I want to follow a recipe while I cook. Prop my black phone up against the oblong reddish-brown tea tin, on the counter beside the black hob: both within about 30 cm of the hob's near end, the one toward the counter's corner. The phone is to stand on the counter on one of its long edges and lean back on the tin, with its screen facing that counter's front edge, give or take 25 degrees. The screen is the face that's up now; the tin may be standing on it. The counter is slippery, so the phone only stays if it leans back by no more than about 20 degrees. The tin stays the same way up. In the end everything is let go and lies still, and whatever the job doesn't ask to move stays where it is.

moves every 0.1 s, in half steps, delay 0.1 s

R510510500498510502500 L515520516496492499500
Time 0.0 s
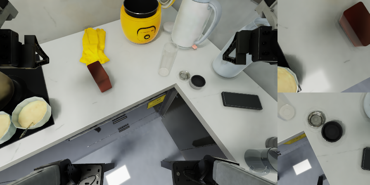C562 R567565310498588547600502501092 L429566307500589546600499501092

R518520501495520505500 L530540531494484499500
R516520501495520505500 L526540534494484499500
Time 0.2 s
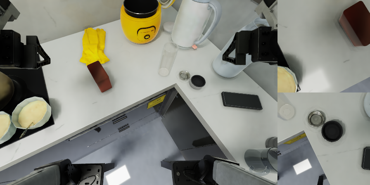C562 R567566310498589546600503500092 L430567308500589545600499502092

R523520504497524505500 L526546534491478497500
R529524505497528507500 L527546540492474499500
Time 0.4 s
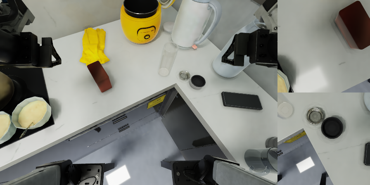C562 R568568310498590545600505495092 L433571311500591542600498505092

R533528504495534507500 L537554546492472499500
R525520504497526505500 L522540535494476499500
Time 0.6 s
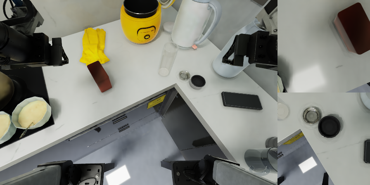C562 R570570310500590543599506489092 L436575314498592540600498509092

R525520506497526505500 L520540533494474499500
R529524505495530507500 L525542538496472501500
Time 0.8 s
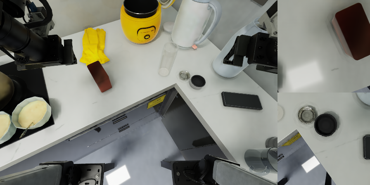C562 R571571310501591542598507482092 L439580317496593536599498514092

R533530504493534507500 L537554548492472499500
R527524505495528505500 L526544534492476499500
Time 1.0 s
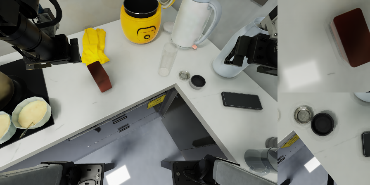C562 R573573310502591540597508476092 L442583320495594535598498520092

R527522505497528505500 L525542536494474499500
R529524505497530505500 L530538543498474500500
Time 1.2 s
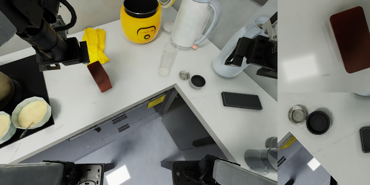C562 R575575310503592538595509469092 L444588322493595530597499525092

R533530504495534507500 L540548552496472501500
R527524503495526505500 L528532544500478500500
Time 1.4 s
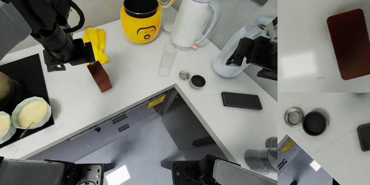C562 R577577310505593537592510463092 L447593325491596526595500530092

R527524503495528505500 L527522550504476499500
R529524505495530505500 L532518555504474499500
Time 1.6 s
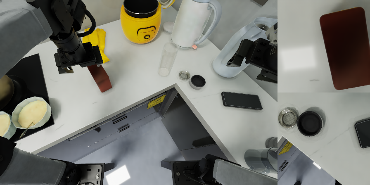C562 R578579310506594535589511457092 L449599327490597521594502535092

R533530504495534507500 L544532563502474500500
R527524503497526505500 L533526549502480500500
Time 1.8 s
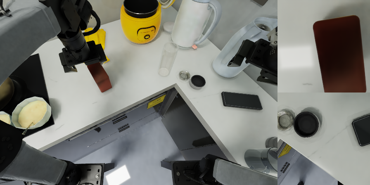C562 R580581310506594533586512450092 L452601330489597520591502540092

R533530502495532505500 L516506534506486499500
R539536503493540507500 L507482527512490500500
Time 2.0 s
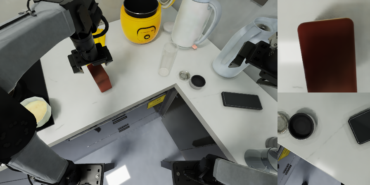C562 R582583310507595531582512445092 L454606332488598516590504544092

R547546504490550510500 L505474526512494500500
R549550503488552510500 L504478522510498500500
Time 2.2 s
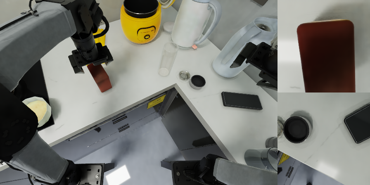C562 R585586310508596528576513437092 L455606333488598516588503547092

R549548503490554510500 L504480522510498500500
R551548501490554510500 L503484520509500503500
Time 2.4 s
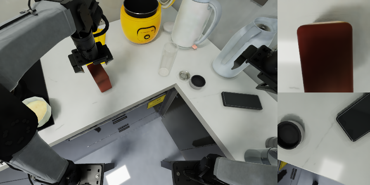C562 R588590310508597523567512427092 L455605333488598517588503547092

R551548499490556510500 L503486516506500501500
R549548501490556510500 L504494509
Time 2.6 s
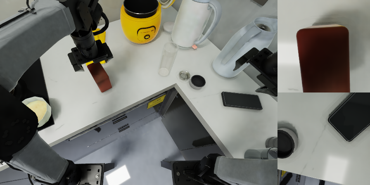C562 R591593310507598519557511419092 L455604335488597519588502547092

R549548501491554508500 L503498506
R549546503491554508500 L500502502
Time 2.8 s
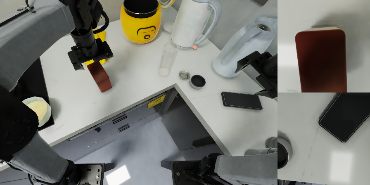C562 R595598310506599514545510411092 L455603335488597520588502547092

R551544501491554508500
R551544503491556508500
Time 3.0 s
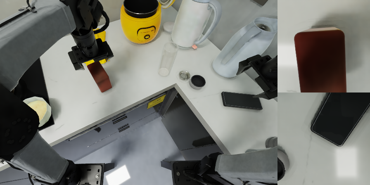C562 R598602309505599510533508406092 L455603335487597520588502547092

R552534507493552505500
R549524512496546503500
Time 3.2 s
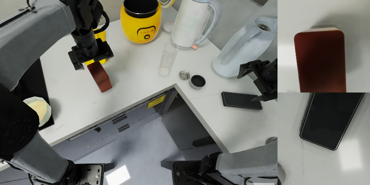C562 R601607308502600504520504402092 L455603336487597520588502547092

R543516513498540500500
R532508511500528498500
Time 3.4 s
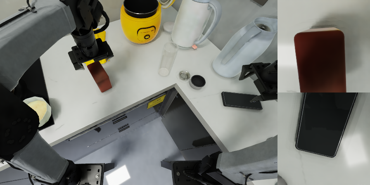C562 R603609309501600502509502400092 L455603336487597520588502547092

R528506511500524498500
R528504509500520498500
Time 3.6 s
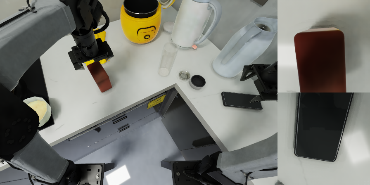C562 R605611309500600501502501400092 L455603336487597520588502547092

R528506509500520498500
R528508507500520500500
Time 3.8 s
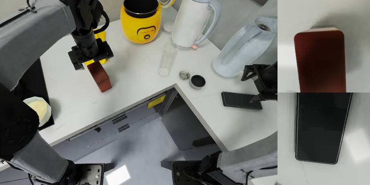C562 R606612309499600500498500400092 L455603336487597520588501547092

R526508508498518500500
R526506508498518500500
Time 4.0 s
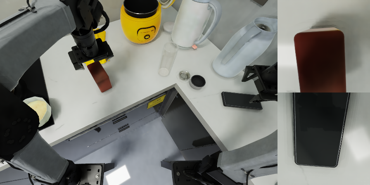C562 R607613309499600499494499400092 L455603336487597520588501547092

R522504508500516498500
R517500505502512498500
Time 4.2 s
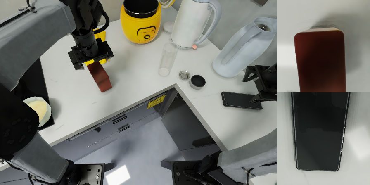C562 R608614310498600498490498400092 L455603336487597520588501547092

R515496505502508498500
R513496506
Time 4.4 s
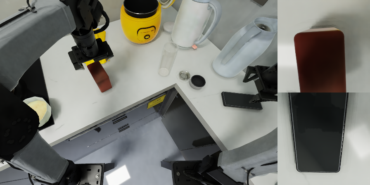C562 R609614310498600498488498401092 L455603336487597520588501547092

R513496506
R511496506
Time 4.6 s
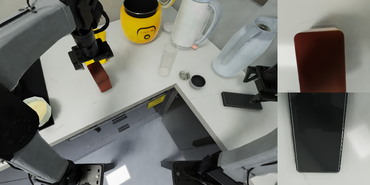C562 R609614310498600498488498401092 L455603336487597520588501547092

R511496506
R511498504
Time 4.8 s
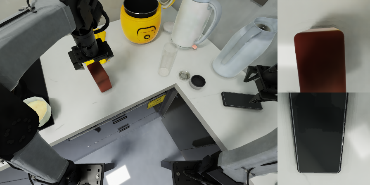C562 R609614310498600499487498401092 L455603336487597520588501547092

R507498503
R504500501
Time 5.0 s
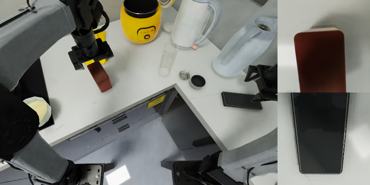C562 R610614310499600499486499401092 L455603336487597520588501547092

hold
hold
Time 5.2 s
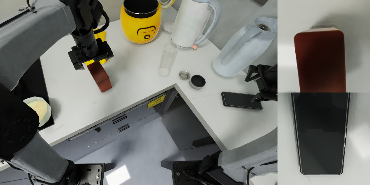C562 R610614310499600499486499401092 L455603336487597520588501547092

hold
R518520499 L498530500500494500500
R536538498 L494560501500490500500
R546554496 L490584492496486503500
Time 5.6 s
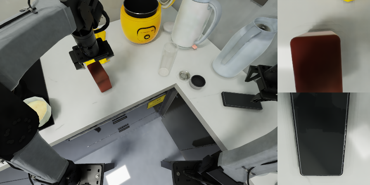C562 R612615310499600499485499401092 L455605337488597523588500548092

R542566495 L490588488494490503500
R530570495498494500500 L488582490494492503500
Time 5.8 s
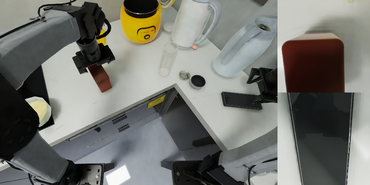C562 R616619311499600500483500402092 L455611337488597523586499550092

R517570491496492503500 L490574488492496503500
R506560487495494505500 L490562488491496504500
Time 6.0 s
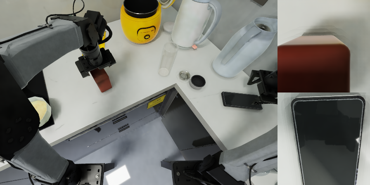C562 R620624312500600501483501402092 L455617338488596523586498551092

R500552486494494503500 L490540488492496503500
R494546489496494503500 L490524490494496503500
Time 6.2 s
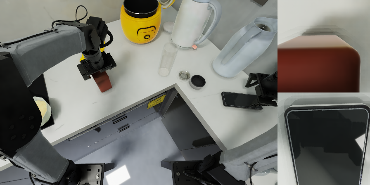C562 R621628311500600500483500401092 L455621337487597522586499551092

R490542488494494503500 L490516492494498503500
R490538488495494505500 L490514492
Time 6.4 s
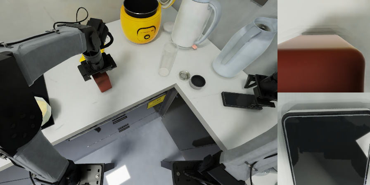C562 R622631311500600501483501401092 L455622337487597522586499552092

R490536488494494503500 L490514492
R490534490496494503500 L492514491
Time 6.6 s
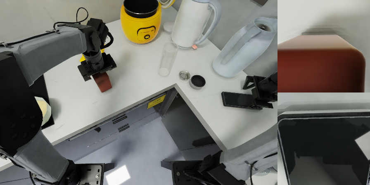C562 R621633311500600500483500401092 L455622337487597522586500552092

R490532488496494503500 L493510493
R490532488496494503500 L495506497
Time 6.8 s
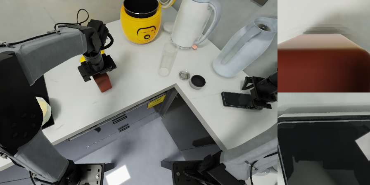C562 R622634311500600500483500401092 L455623336487597520585501552092

R490528488496494503500
R490524488494496503500
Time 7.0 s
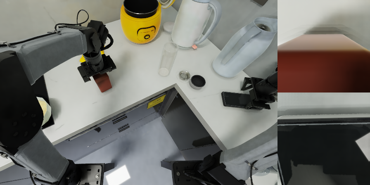C562 R622635311500600500484500401092 L454623336486597520585501552092

R490518488494496503500
R490516488496496503500
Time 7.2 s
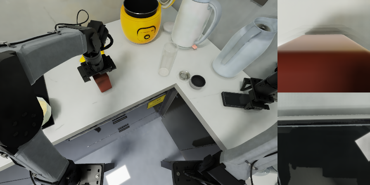C562 R622636311500600500484500401092 L454623336486597520585502552092

R490514490496496503500
R490514490496496503500
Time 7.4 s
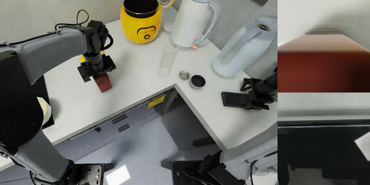C562 R621637311500600500484500401092 L454623336486597520585502552092

R492510491
R495506495
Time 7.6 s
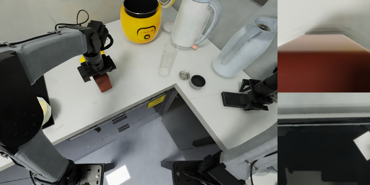C562 R621637310499600499484499401092 L454623336486597520585502552092

R498504498
hold
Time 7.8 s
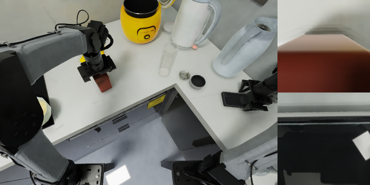C562 R621638310499600498485498401092 L454623336486597520585502552092

hold
R498502498500500502467 L500500500500500500460
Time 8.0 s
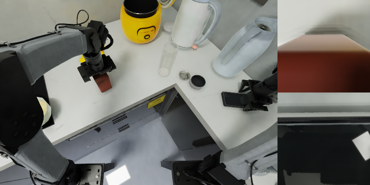C562 R621638310499600498485498401092 L454623336486597520585502552092

R498502498500500502467 L500500500500500500460
R496502499500500502485 L500500500500500500475
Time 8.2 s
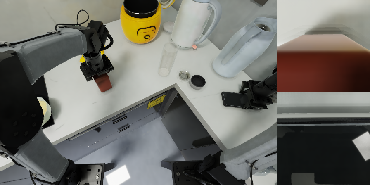C562 R621638310499600499485498401074 L454623336486597520585502552066

R498502498500500502488 L500500500500500500487
R496502499500500502488 L500500500500500500488
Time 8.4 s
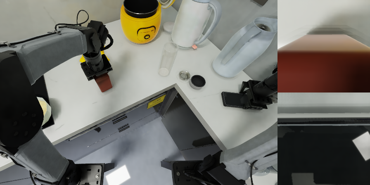C562 R621638310499600499485499401073 L454623336486597520585502552060

R496502499500500502488 L500500500500500500488
R496502499
R498502498
hold
R498502498
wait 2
R498502498
hold
R492468499 L500468498500506500490
R486434500502498502490 L498436498500510500490
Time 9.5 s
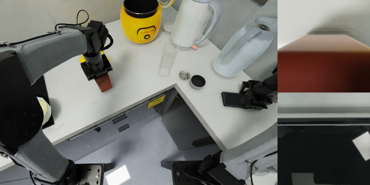C562 R621638310499600499485498401073 L454623336486597519585502552060

R465422506510494500490 L496428501504520499490
R451414521524490496490 L499426518513530496490
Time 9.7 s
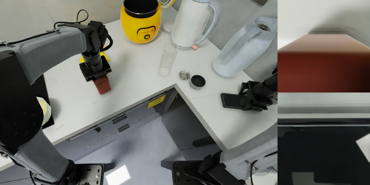C562 R618637307496600495486494401073 L453623332484598513586507551060

R438408529533488492490 L502424524519536493490
R451424533529490493490 L508424523519530493490
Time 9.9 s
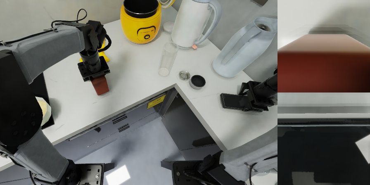C562 R614633306495600497487497401073 L452622332485598512588508546060

R443440534530488495490 L510428521519530493490
R432456530532488496490 L509438517519534493490
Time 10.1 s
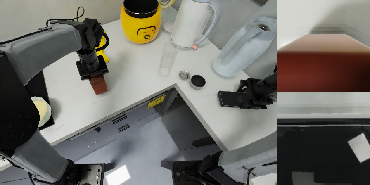C562 R610629307496600503490503401073 L451620332486598513591508540060

R412456528532486498490 L505442515519536493490
R430452531530490499490 L504444513519532493490
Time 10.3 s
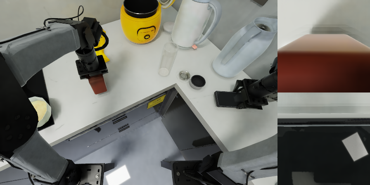C562 R604629307496600507494507400073 L451619332488598515594507534060

R433450532532492498490 L505452507515532493490
R428454529534492498490 L507456507515536493490
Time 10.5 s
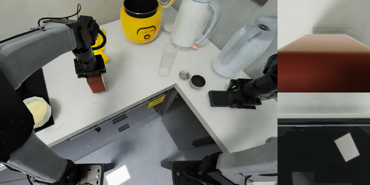C562 R599628308496599513498513401073 L450618332489598516596506528060

R412454528535490500490 L505458505515538491490
R430454529529492501490 L508456509515532491490
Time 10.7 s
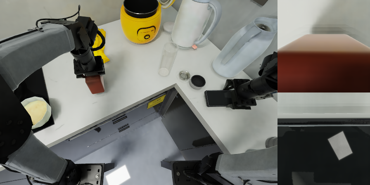C562 R593627309496598519501519402073 L450619332491598516598506521060

R430456529529494503490 L508454509515532493490
R424458530533492502490 L508456509517536493490
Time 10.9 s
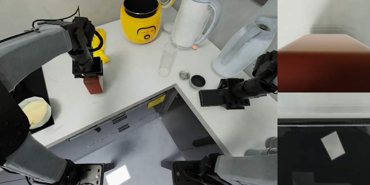C562 R587626309495597524504524403073 L449619331492598516599505514060

R407456527535490502490 L507456507517538493490
R427456525529494503490 L507454507517532493490
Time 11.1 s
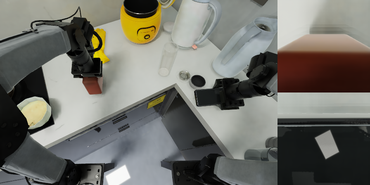C562 R581626310494595529508530405073 L449619331494598516600505507060

R429456525529494505490 L508454509517534493490
R425458525531494505490 L508456509517536491490
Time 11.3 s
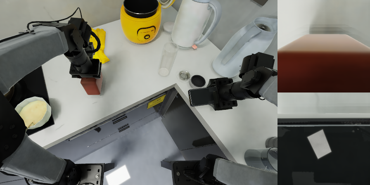C562 R575625311493594534511535407073 L448619330496599516600504501060

R409456524533490504490 L505456507517538491490
R427456523527494505490 L510456508517532493490
